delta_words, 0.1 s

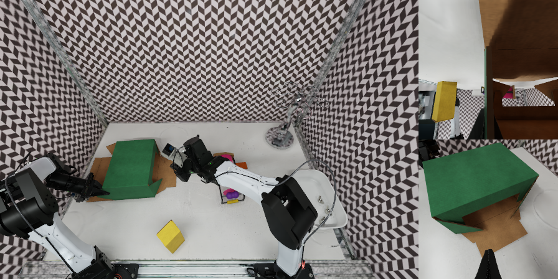R -152 644 388, -76 57 31, 37 -2 93, 0. L -424 714 310, 73 68 4, -5 -1 100, 4. Camera 797, -1 77 64, 100 1 0

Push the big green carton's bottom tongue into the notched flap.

R right 6 down 5 near 3 tipnear 1 tipright 1 L right 0 tipaway 0 close 4
